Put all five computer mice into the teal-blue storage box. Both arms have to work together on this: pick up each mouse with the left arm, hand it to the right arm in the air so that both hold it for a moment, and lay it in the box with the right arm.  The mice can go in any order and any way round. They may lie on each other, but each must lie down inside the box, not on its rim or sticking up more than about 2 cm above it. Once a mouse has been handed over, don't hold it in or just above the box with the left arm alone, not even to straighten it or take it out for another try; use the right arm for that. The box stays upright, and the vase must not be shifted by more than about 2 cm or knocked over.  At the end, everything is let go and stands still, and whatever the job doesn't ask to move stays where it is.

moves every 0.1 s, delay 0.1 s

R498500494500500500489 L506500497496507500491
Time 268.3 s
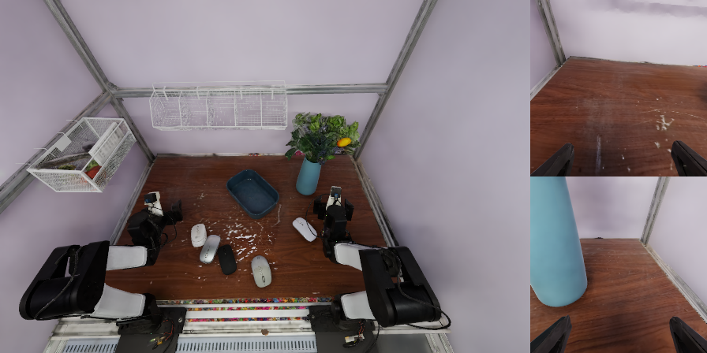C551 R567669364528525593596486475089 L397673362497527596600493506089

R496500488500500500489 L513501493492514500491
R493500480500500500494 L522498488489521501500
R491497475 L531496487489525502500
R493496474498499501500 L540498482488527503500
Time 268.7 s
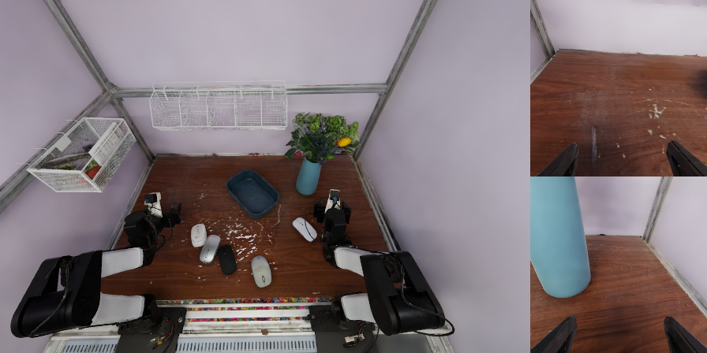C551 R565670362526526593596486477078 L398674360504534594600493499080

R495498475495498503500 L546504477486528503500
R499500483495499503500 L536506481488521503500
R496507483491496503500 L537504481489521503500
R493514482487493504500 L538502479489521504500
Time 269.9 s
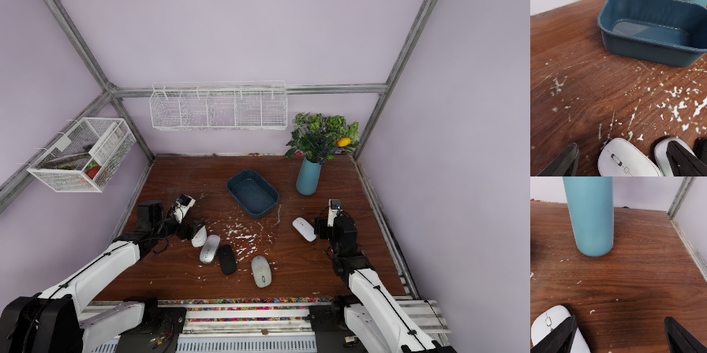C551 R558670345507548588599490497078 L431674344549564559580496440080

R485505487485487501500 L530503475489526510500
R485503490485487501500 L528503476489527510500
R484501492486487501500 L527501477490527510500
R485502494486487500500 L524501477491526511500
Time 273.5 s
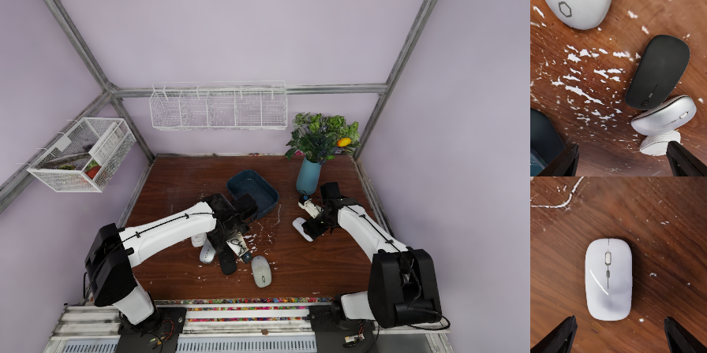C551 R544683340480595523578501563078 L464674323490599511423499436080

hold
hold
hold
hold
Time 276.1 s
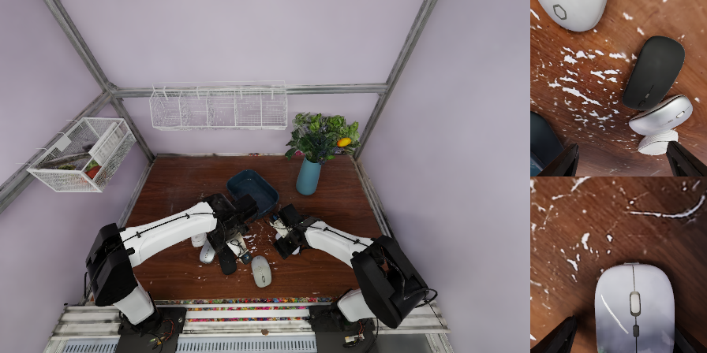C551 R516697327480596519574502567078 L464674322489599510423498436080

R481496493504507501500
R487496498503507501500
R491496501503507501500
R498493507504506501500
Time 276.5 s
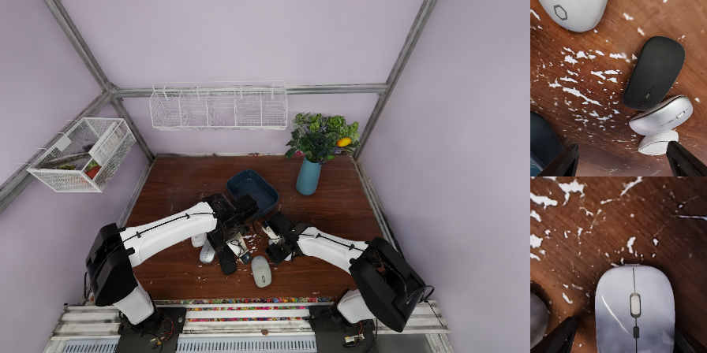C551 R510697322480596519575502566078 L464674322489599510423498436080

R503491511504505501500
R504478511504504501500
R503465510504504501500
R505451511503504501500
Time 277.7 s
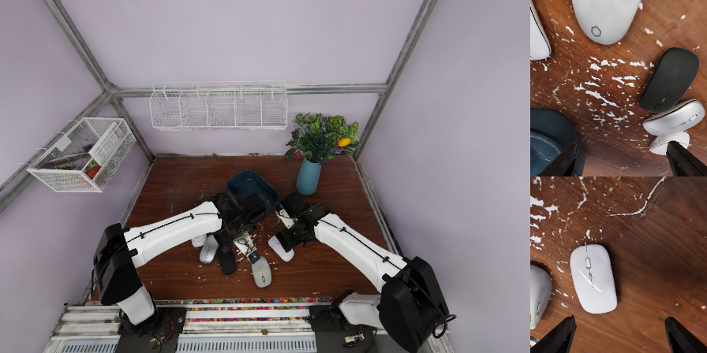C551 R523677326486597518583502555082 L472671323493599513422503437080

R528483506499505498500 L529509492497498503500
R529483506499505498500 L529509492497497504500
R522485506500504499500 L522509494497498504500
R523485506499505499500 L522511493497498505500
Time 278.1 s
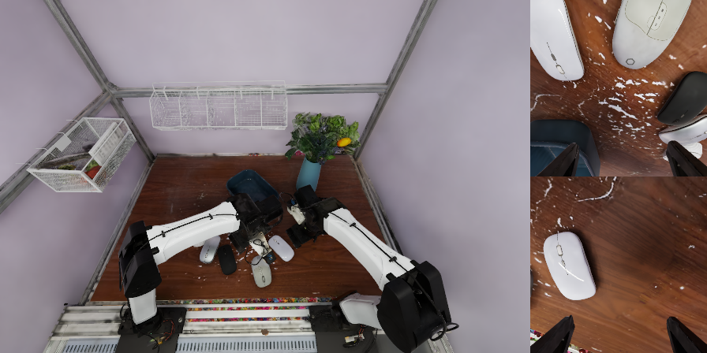C551 R533675327490598515587501549083 L485671322495599514422505438080

R524486505498505499500 L521512492497498506500
R527485507498507499500 L526512494497498505500
R528487507497508498500 L527514492497499505500
R525490505495507497500 L522515492497498506500
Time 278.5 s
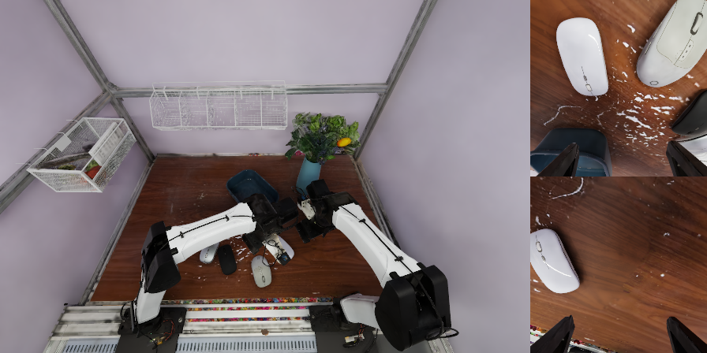C551 R541672329492599513591501542083 L495671322496599514422506438080

R523491504495507497500 L519515493497498506500
R522491503495508497500 L517516493497498506500
R522491503495508497500 L515517493497499506500
R521491503494508497500 L513518493497499506500
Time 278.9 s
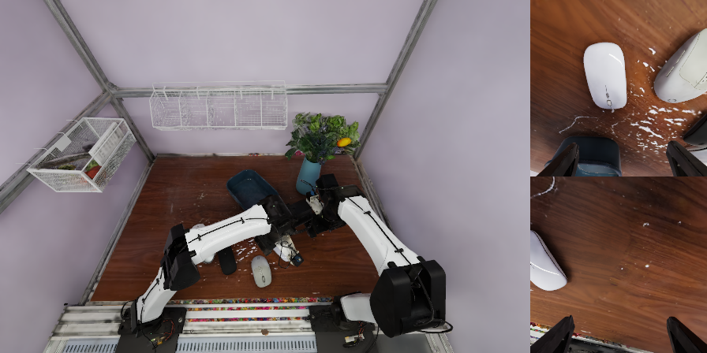C551 R547670331495600508594502534083 L505671321497599514422507437080

R521492503494509497500 L511519493497499506500
R519493502494509496500 L509520494498499505500
R518493501494509496500 L508521494499499504500
R517493501494510496500 L507522495499499504500
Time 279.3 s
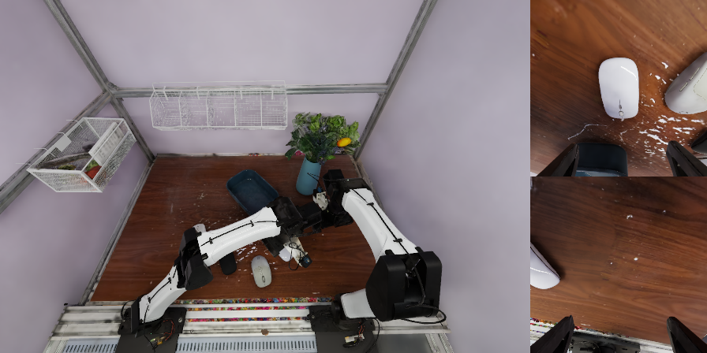C551 R552669332496600502596503527083 L511673320498599514422507437080

R518493501494511496500 L509522496499499504500
R517493500494511496500 L509523498499499504500
R516493500494511496500 L505524498499499504500
R512494499495509497500 L500522498498499505500
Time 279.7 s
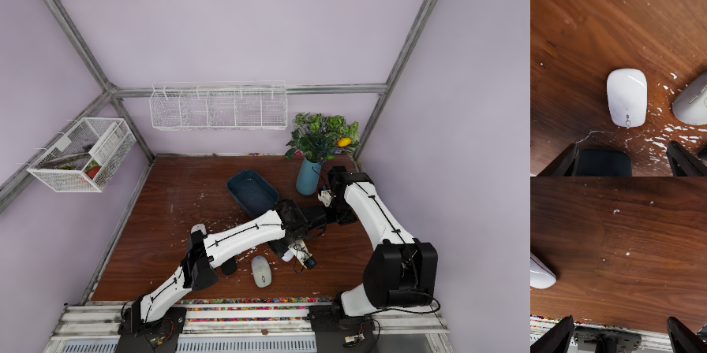C551 R556668332497600496598504519083 L515675320499599515423509437080

R512495499495509497500 L500522498498499505500
R512495498495510497500 L501524498499500505500
R511495499496509497500 L500523498499500505500
R509495499497507497500 L499523498498500505500
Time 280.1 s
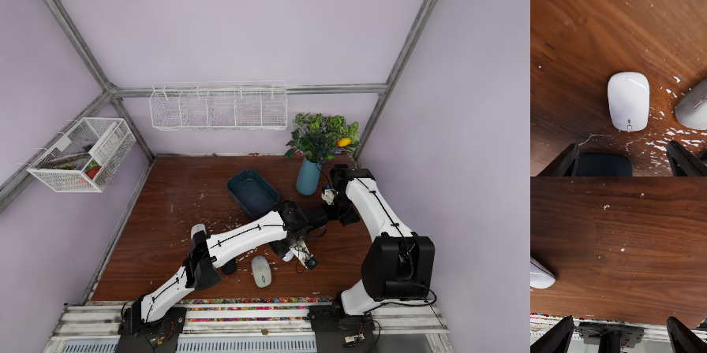C551 R558667332497600491599504512083 L515676320499599514423508437080

R507495499498504497500 L498525498498500506500
R506495499499503497500 L498525498498500506500
R506496500499503497500 L498523498498500506500
R506496500499503497500 L499519499498500505500
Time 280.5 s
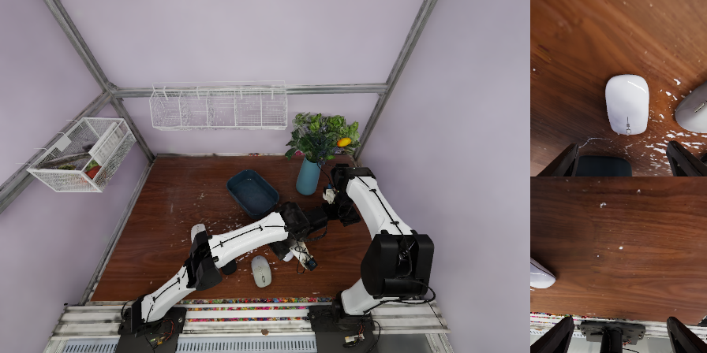C551 R558667332497599490599504510083 L515678320497599514423507437080

R505497500500503497500 L499516499499500504500
R504498499 L497516498499500504500
R502499499 L496517497498500505500
L496515498499500504500
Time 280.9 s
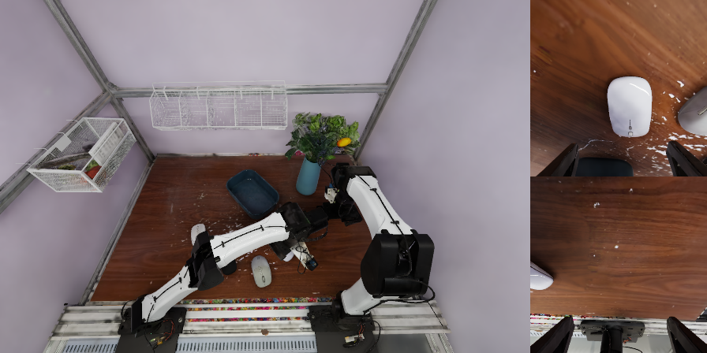C551 R559666332499599489600502507083 L516679320497599514423506437080

L498511499
L499506499
hold
L502499501
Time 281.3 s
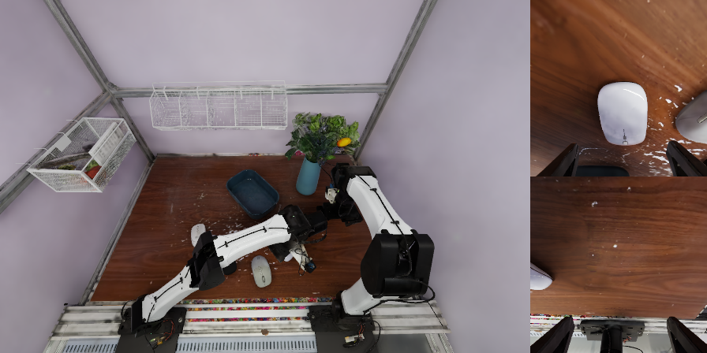C551 R560666332500599489600501507083 L515683319494599512422503437080

hold
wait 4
L502508498500497501500
L504517495499495501500
L506526493498493502500
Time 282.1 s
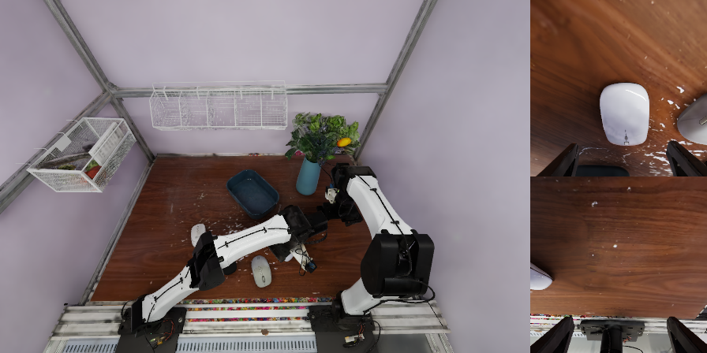C551 R560666332500599489600501507083 L515683319494599513423504436080

L507531491498492504500
L505529494497494504500
L502522497498496503500
L497512498498497502500
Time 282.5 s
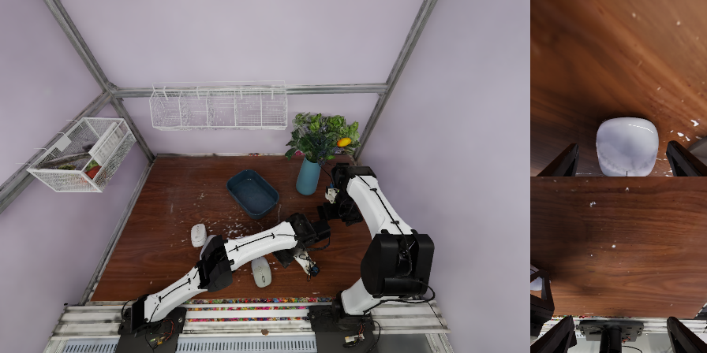C551 R560666332501599489600500507083 L518693317490599511427500432080

R498500500 L497508499
R498500499 L497507499498499501484
R498500499 L499503500499500500484
R498500499 L500499501499500499492
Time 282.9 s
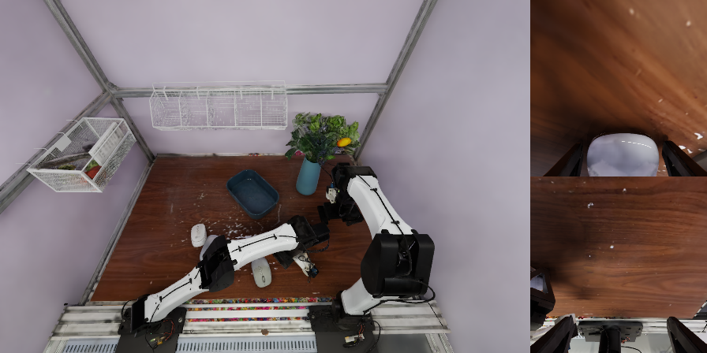C551 R561666332501599490600500507083 L517696317488599510428498431069

R498500499
R498500499
R498500499
L500499500499500500471
L500499499499500500471
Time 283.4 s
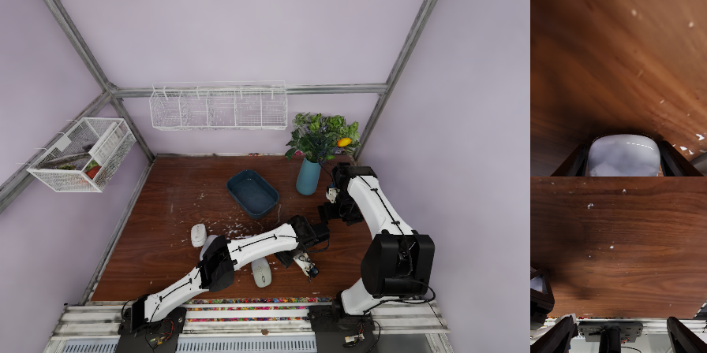C551 R561666332501600490600500507083 L517696317488599510428498431060

L500498499499500500482
L500499499499500500482
L500499499499500500482
L502488499501500497490
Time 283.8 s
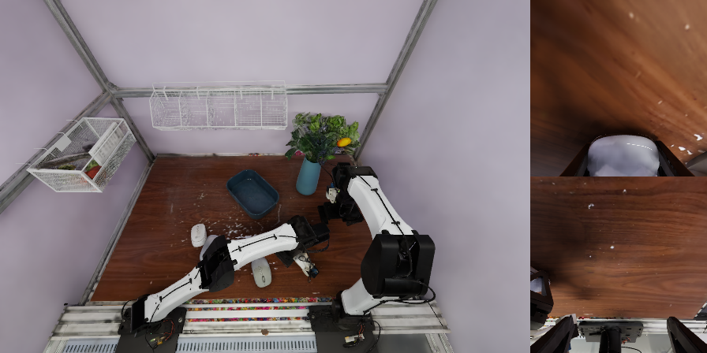C551 R560666332501600490600500506083 L517696316488599510428498431054

L503477498503500494490
R490500499 L503463497504502493490
R482499500 L502448497505503492490
R483499501 L505447498505503491490
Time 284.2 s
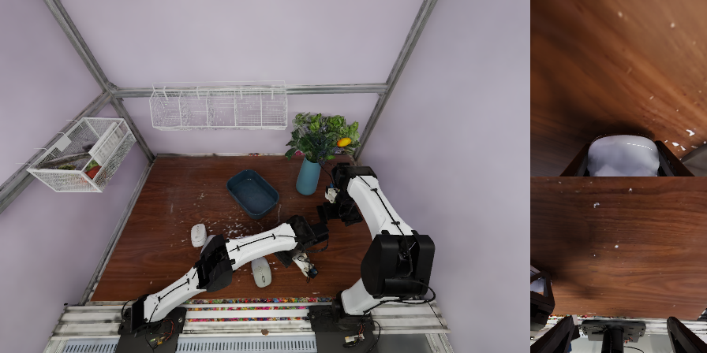C551 R559666332499599490600502507083 L516694316488599509428498431054

R472498501 L498450497505506494490
R462496501499501500500 L494454497504508496490
R457496501 L493459497504509496490
R460497503499503500500 L484466496504510500490
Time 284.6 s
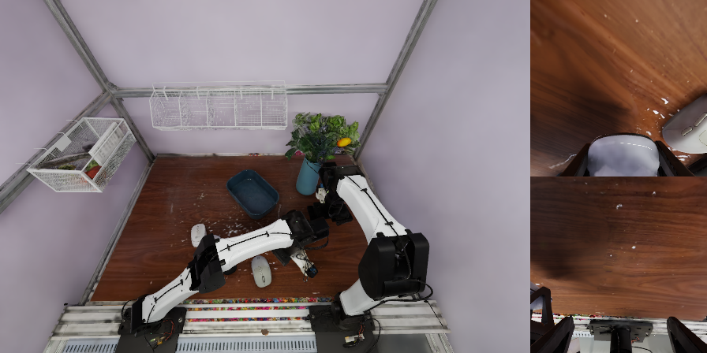C551 R551665332500600490600501510083 L514684315490599510426500433054

R464500505499505498500 L477474494503510503490
R462501506499505497500 L474478495503510504490
R459501507499505497500 L475481496503511502490
R459501507500505497500 L476481498504511501490
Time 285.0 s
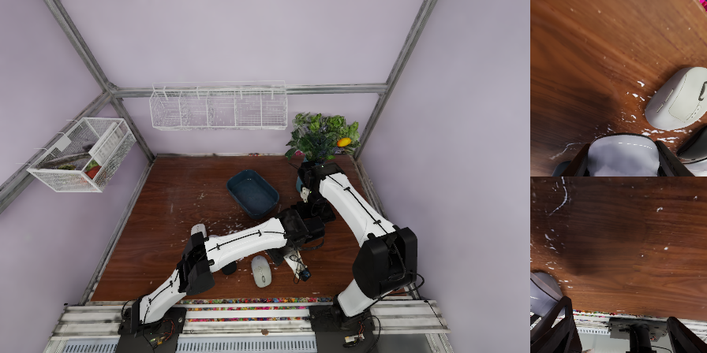C551 R536663332497599490599504511083 L509679312489599510421497439054

R467502507500505497500 L481482499504510499490
R467502506500505497500 L483483501505511498490
R465502506500505497500 L481486502505512498490
R473503506500504497500 L485487502505510498490
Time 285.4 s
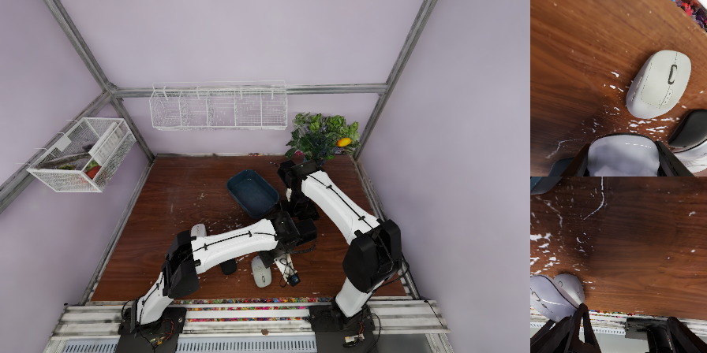C551 R521662332496599490599505511083 L500677310486598511415494448054

R472504504500504497500 L486487503505511497490
R472504503500504496500 L485488503506512496490
R468503502500504496500 L481489502506513497490
R466504500500503496500 L482488502506514497490
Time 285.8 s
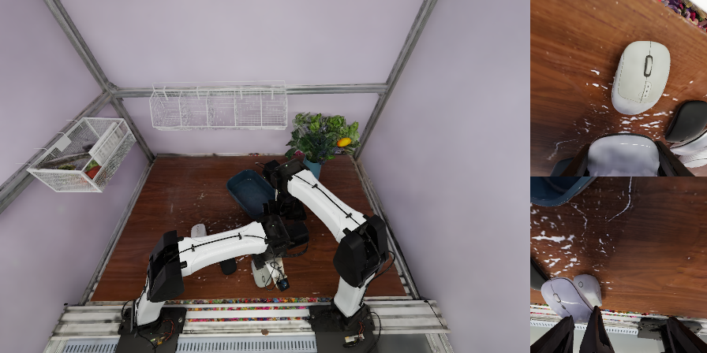C551 R510661331495599490599506510083 L495676308487598513410494457054

R471505499500504497500 L486487504506514497490
R475506499501504496500 L486489505506514497490
R477506499501504496500 L487490505506514498490
R478507499501503496500 L487491505506514498490
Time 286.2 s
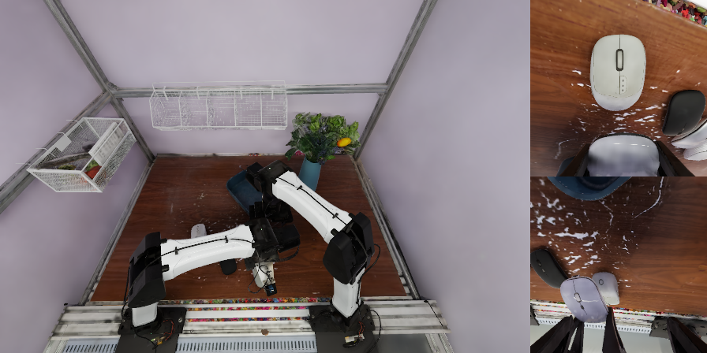C551 R501660329495599489599506510083 L490675307490598515405495468054

R480507499501503497500 L488491505506514498490
R482508499501503497500 L488491505506514498490
R483507500501503497500 L489491505506514498490
R484508501502503497500 L490491505506513498490
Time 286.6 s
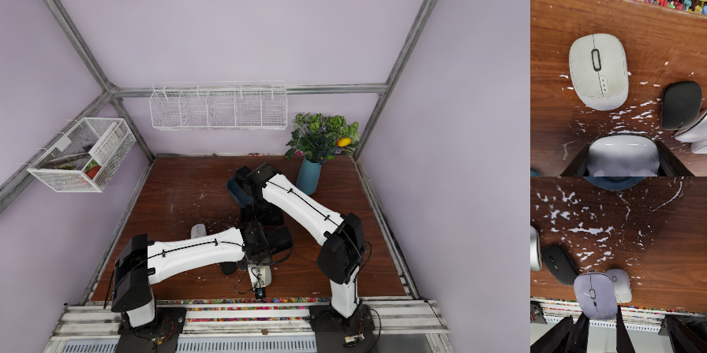C551 R493659326494599489599507509083 L486675306492598518402495482054

R485508501502502497500 L493492506506510498490
R487509501502502497500 L496492506505506498490
R487508502502502497500 L498492506504503498490
R488509503502502497500 L497493506504501498490
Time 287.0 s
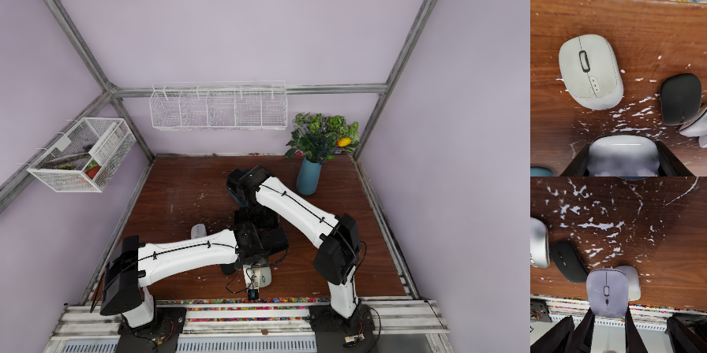C551 R489659323494599489599507509083 L485675306495598520400496491054

R491509505502502497500 L496493506504501498490
R492509504502502497500 L496493505504501498490
R492508504502502497500 L497493504503500499490
R493508505503501497500 L499495503
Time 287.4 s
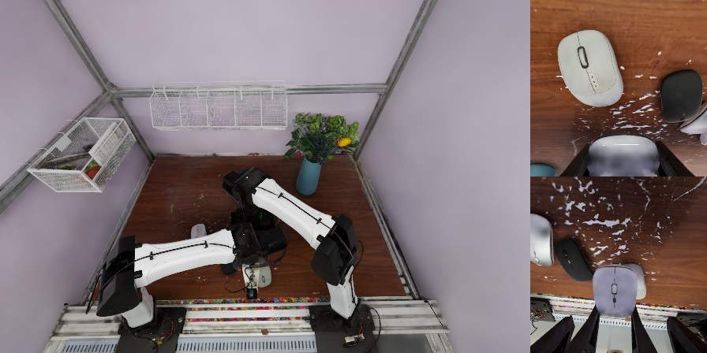C551 R486659322493599489599508508083 L484673307496597522400498492054

R492509505503501497500 L499499502
R492509505502501497500
R493509506502501497500
R495509508502501497500
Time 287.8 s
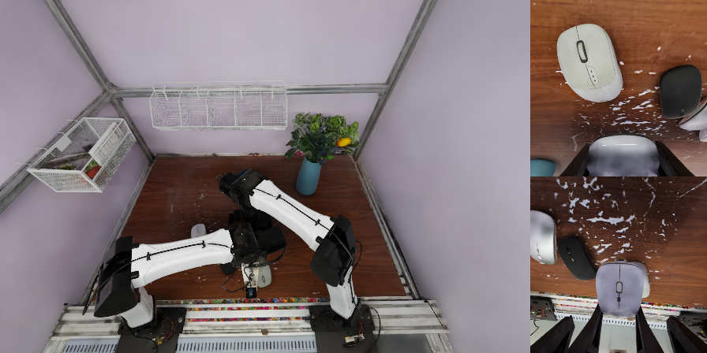C551 R484659321493599489599508508083 L484673308496597524400498492054

R498509508502501497500
R498509508503501497500
R498509508503501497500
R498509508503501497500
R498508508503501497500
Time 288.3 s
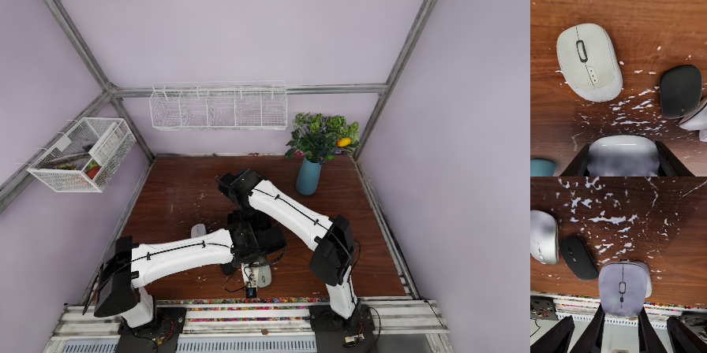C551 R484660321493599488599508507083 L484673308496597524400498492054

R498506507503501498500
R499502506503500499500
R500499505
R500499503
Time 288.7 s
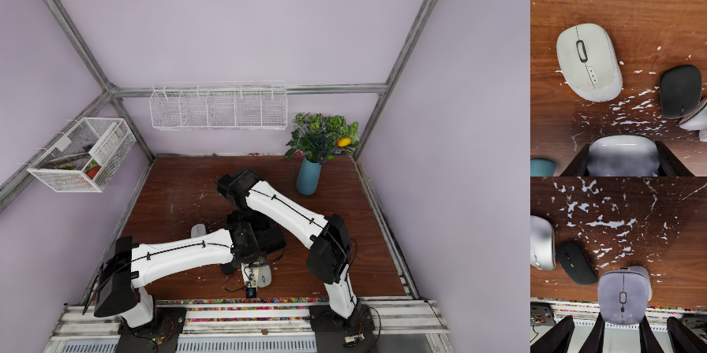C551 R483662322495599490600506507083 L484673308496597524400498492054

hold
hold
hold
hold
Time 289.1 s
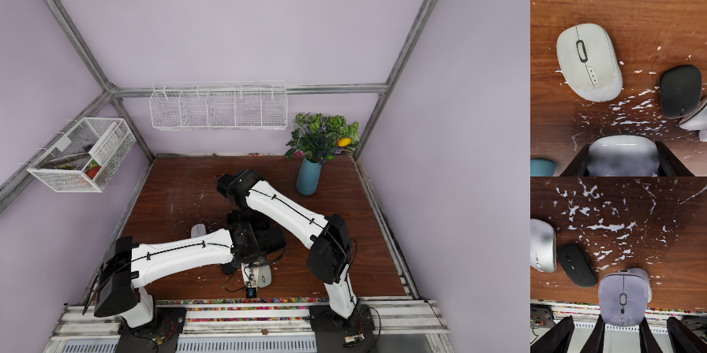C551 R483661323495599491600506507083 L484673308496597524400498492054

R501509498498500498500
R501518497497499497500
R502526496496499495500
R503532495494499493500
R503529495495499495500
R502524495497499497500
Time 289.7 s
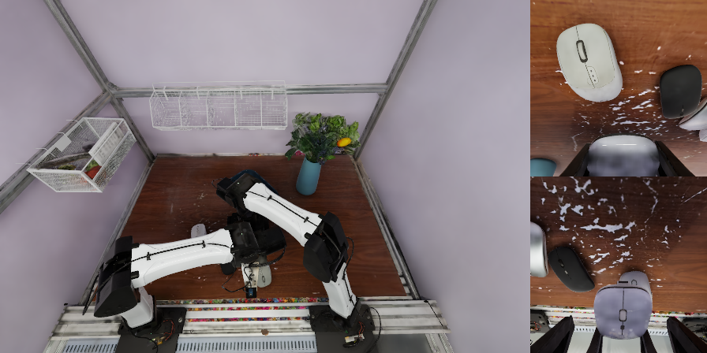C551 R483667322499599488600502507083 L484673308496597524400498492054

R503515495498499498481
R501508496499499499481
R501505497499500499489
R503504496
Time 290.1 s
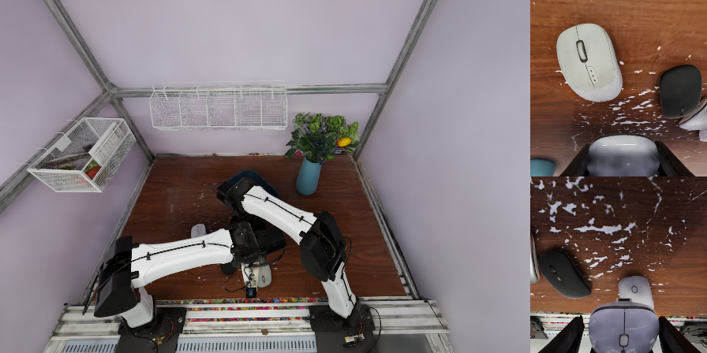C551 R483671322500599487600501507065 L484673308496597524400498492054

R503504496
R504504496
R503504496499500499471
R503503497499500499471
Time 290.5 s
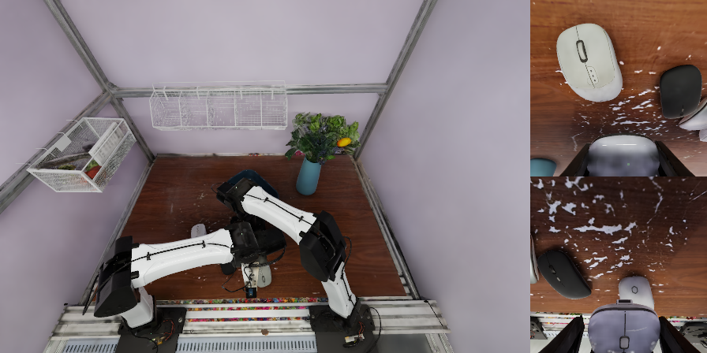C551 R483672322500599487600501507060 L484673308496597523400498492054

R501501498499500500481
R501500499500500500481
R501500499500500500481
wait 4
L501499501501500500526
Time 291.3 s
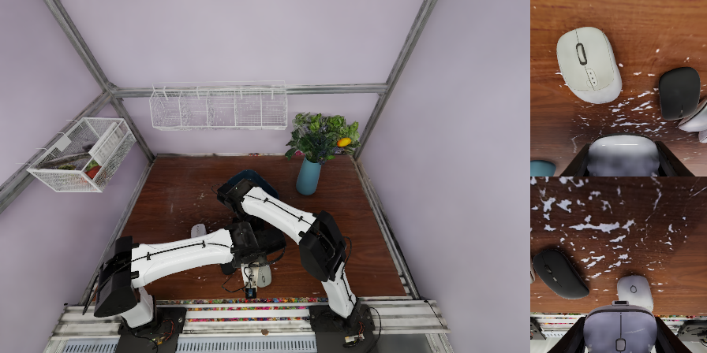C551 R484672321501599486600500507056 L484673307496597522400498492054

L501499501501500500526
L501500501501500500519
R499496501
R498496501 L502500498
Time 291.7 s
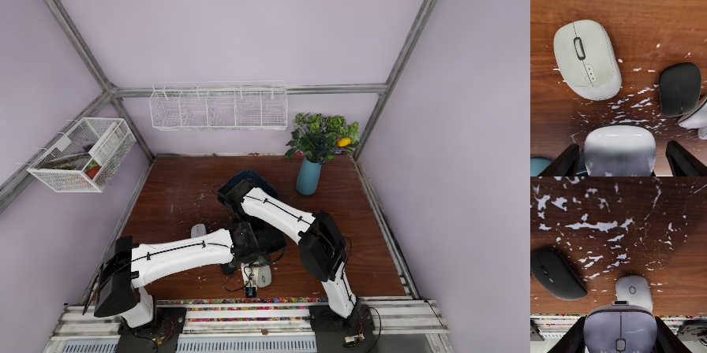C551 R484673321502599485600499507055 L483673308495597525400497492079

R499496501 L501500497
R497496513506500507490 L501493491
R496496525511500513490 L501485485
R495494538512494512490 L494481481
R494491548512487508490 L485480478
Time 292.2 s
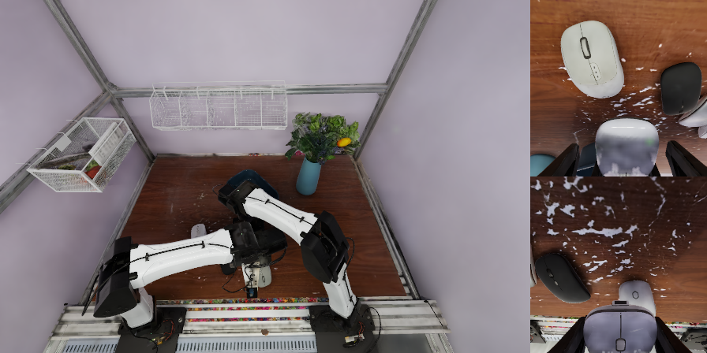C551 R483674323497599489600504508055 L485670307497597525400499492079

R493492540509488505490 L482486484
R492495538508483500490 L474496490497496502500
R495500536507479496490 L467508493496494504500
R495499540508476494490 L463515494495493504500
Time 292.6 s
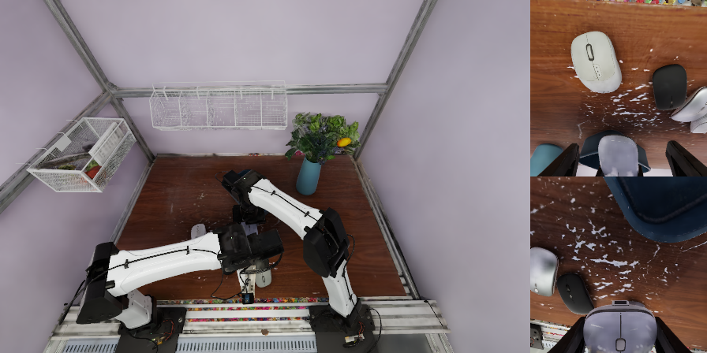C551 R482669334491600499598509517055 L483664304500597526400502492079

R497498540509475492490 L466514497495492502500
R501498537509475491490 L472513498496492500500
R502499536510474490490 L477514498496493499500
R504502532510474489490 L481516497496493499500
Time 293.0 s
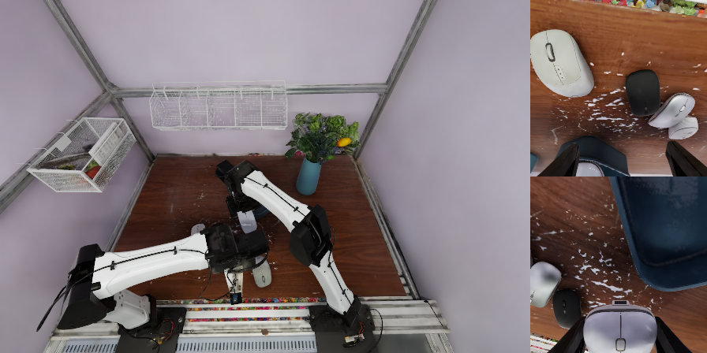C551 R477667348493599510590502543055 L471668303494597523401498484079

R504504532511474489490 L484518498495493499500
R503506532511475488490 L488518498495492499500
R502506533511475488490 L490518497495492499500
R501507533512476488490 L492518496496492499500
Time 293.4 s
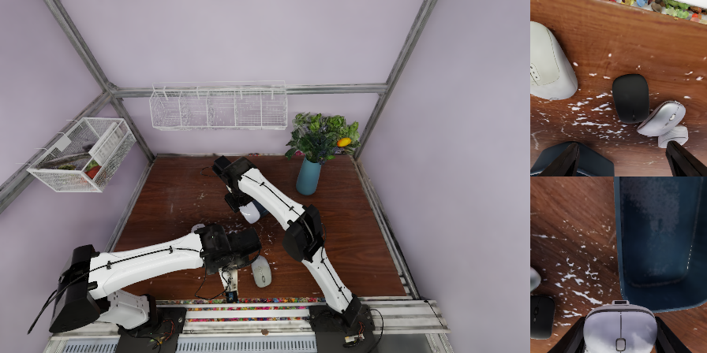C551 R476666356498598520577489563055 L466672304493598520403498477079

R501507531512476488490 L493518496496492499500
R500507531512476488490 L495517496496492498500
R498508532512476488490 L496516497496492498500
R497511531511476488490 L497516497495492498500
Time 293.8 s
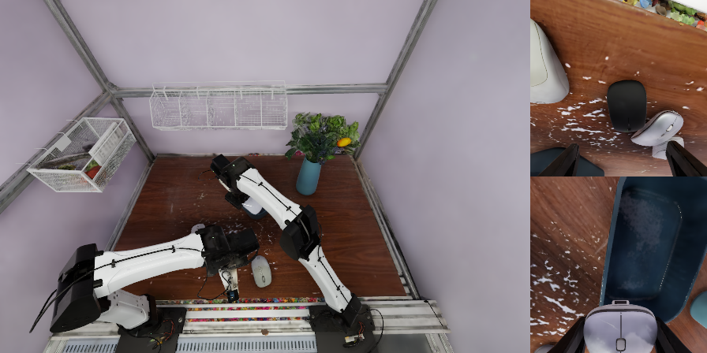C551 R476666363502595530558474577055 L465676304493598518405498470079

R497511530511476487490 L497515496495492499500
R497512528509475487490 L497516496495493500500
R497512527508475486490 L496517494495493500500
R497512526507475486490 L495516494495495501500
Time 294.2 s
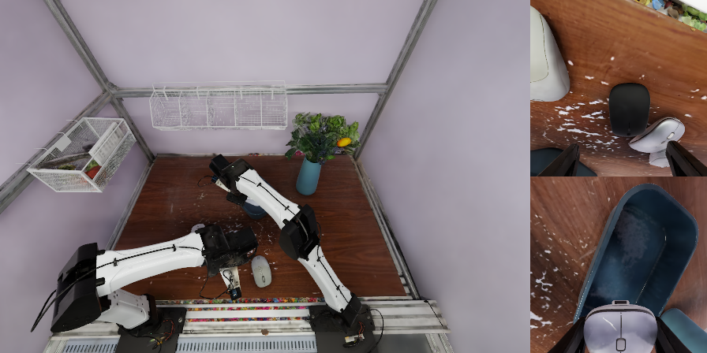C551 R475666369504592539538463585055 L465678305494598517407501464079

R498514525507475486490 L495515494495497502500
R498513524506475487490 L496512495496498502500
R499513524506475488490 L496512494496499502500
R498506524507474490490 L495512494496499503500
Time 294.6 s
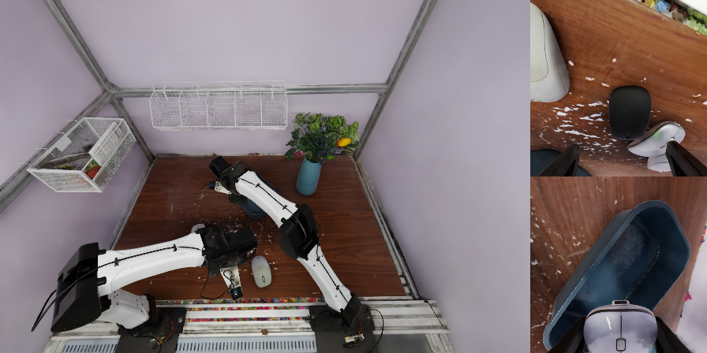C551 R474669373505590544511456589055 L465679305495599516408502461079

R497503523507474491490 L495512494496499503500
R497495521507473494490 L496510495496499503500
R495487521508473496490 L497506497497499501500
R494484519508472498490 L499502499
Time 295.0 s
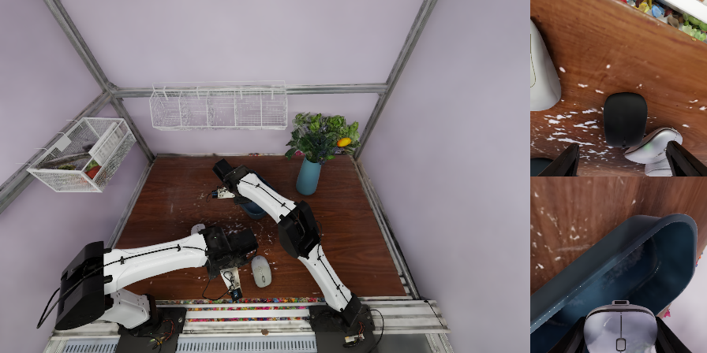C551 R475675377504589546480456587055 L464682304493599513408499460079

R492483519507472500490
R491485517506471501490
R490486516506471501490
R491488514502471500490
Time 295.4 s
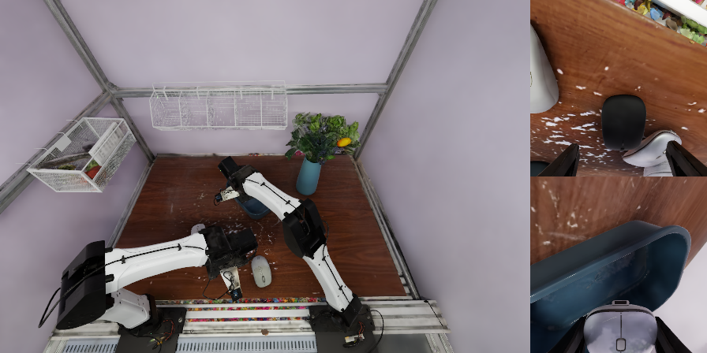C551 R475675380498588548459455580055 L464682303493599512408498460079

R490487513499471500490
R490486510499478501490
R492492508500485502490
R495507501498491500490
